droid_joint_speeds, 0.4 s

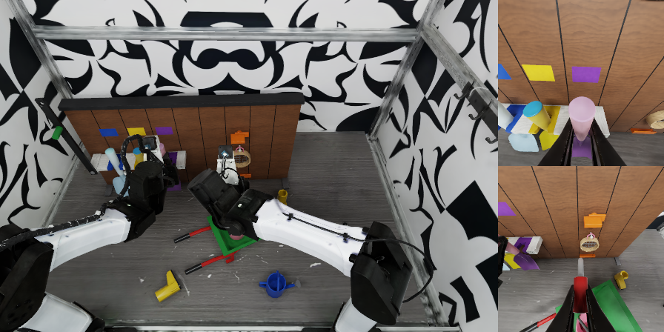R joints 56 94 76 -27 45 34, 339 -17 238, 86 3 -51, 4 -100 0, 16. L joints -29 87 45 29 -32 -10, 431 173 220, 98 7 -20, 8 -100 4, 23. Camera -127 -58 870, 63 -2 -78, 0 -100 2

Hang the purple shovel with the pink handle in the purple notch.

[0.00, 0.00, 0.00, 0.00, 0.00, 0.00, 0.98, 0.05, 0.08, 0.09, -0.01, 0.07, 0.02, 0.87]
